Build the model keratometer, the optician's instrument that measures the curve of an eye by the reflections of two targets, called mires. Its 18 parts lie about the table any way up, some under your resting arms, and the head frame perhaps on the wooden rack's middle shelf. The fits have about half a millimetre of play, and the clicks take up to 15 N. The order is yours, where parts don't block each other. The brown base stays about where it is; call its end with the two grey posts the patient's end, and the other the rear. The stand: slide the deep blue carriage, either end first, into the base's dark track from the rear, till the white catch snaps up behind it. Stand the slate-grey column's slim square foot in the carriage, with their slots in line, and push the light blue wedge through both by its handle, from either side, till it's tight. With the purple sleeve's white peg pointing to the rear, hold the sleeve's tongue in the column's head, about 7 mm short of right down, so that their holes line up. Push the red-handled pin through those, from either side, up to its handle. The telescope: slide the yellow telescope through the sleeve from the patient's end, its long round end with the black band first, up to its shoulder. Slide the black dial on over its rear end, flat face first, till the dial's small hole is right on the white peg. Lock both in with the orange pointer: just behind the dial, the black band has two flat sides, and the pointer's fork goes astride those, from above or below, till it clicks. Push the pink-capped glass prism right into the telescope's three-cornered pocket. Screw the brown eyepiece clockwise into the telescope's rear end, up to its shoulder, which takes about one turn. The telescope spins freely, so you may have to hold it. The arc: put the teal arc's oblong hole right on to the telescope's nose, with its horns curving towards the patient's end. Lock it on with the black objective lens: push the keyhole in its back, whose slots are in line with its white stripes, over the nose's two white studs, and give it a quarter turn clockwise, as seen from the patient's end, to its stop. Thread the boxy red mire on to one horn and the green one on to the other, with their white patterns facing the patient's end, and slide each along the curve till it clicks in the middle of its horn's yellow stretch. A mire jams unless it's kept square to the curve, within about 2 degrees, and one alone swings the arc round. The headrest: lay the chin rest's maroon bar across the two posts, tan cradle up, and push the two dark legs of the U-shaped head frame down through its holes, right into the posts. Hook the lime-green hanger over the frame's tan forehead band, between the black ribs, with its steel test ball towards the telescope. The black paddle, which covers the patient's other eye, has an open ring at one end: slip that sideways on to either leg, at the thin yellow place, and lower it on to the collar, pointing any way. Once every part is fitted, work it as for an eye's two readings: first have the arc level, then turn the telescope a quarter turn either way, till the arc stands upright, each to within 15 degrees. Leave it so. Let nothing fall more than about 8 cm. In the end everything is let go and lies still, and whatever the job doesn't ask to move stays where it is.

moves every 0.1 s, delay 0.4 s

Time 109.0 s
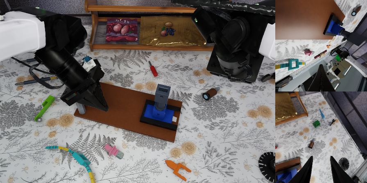C553 R564603343543581541584481450045 L481616322559575469580442514000

R510514531503485508500
R517517535504485509500
R514513529504488507500
R512513530506486506500
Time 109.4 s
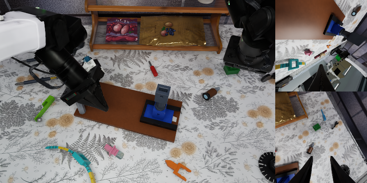C553 R572605350534585541588487454045 L481616322559575469580442514000

R513513531508485506500
R519516534509485506500
R517512529508488505500
R515512530509487503500
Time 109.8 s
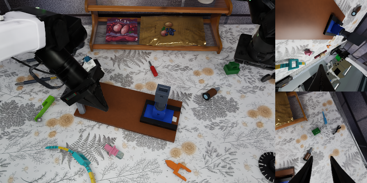C553 R580609357526586543592492461045 L481616322559575469580442514000

R515512531511486502500
R522516533512486502500
R518513527510489502500
R516514527510489502500
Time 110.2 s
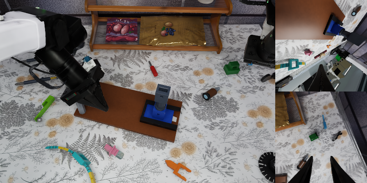C553 R588614363521586547594495466045 L481616322559575469580442514000

R512514527511488501500
R512517527511488501500
R513517523510490501500
R508513522509491501500
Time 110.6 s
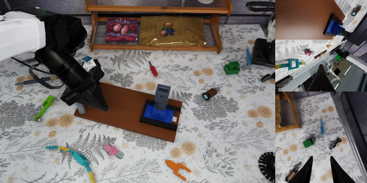C553 R596620368518584551596496472045 L481616322559575469580442514000

R502508522509492501500
R498506520509493501500
R498505518508494502500
R498503516507494502500
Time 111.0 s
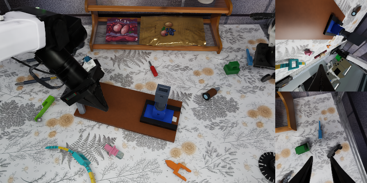C553 R602627373516582554597497476045 L481616322559575469580442514000

R499504514507494502500
R499504514506495502500
R500503515507495501500
R499501514507495501500
